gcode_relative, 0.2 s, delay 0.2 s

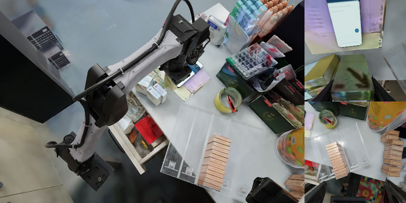R 273 -243 766, 48 2 -88, 2 -100 -2, 92. L 436 142 576, 0 0 -100, -25 -97 0, 56. Camera 150 -1 1218, 25 20 -95, 64 -77 0

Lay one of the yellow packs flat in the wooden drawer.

T2 G91 G1 X-38.9 Y2.9 Z16.8 A-1.3 B-4.9 C0.1 S51.7
